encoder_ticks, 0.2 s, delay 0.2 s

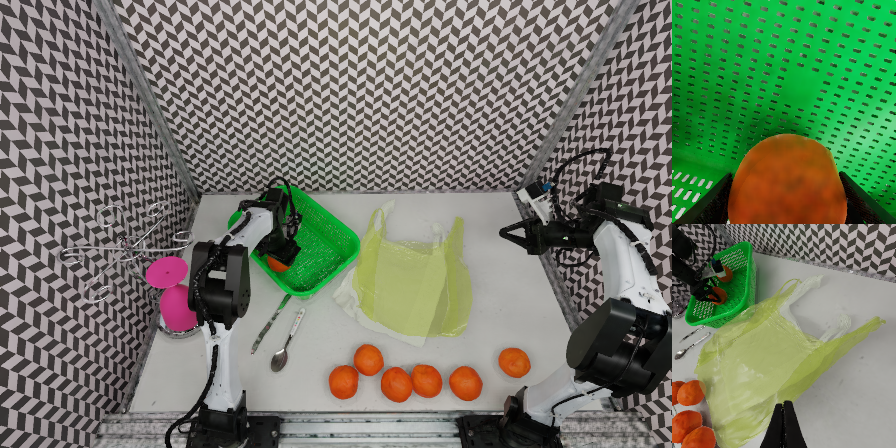R joints -23 95 90 -69 -54 -46, 366 -316 260, 47 67 -58, 60 -72 -35, 0. L joints -9 124 98 -55 -1 21, 445 242 50, 15 0 -99, -49 -87 -7, 75. Camera -120 67 903, 63 1 -78, 0 -100 -1
1784,3127,3071,1264,1433,1527,0,1947,3454,3159,1425,2033,2283,75

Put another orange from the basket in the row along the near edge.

1784,3127,3071,1264,1433,1527,0,1944,3462,3145,1435,2039,2273,57
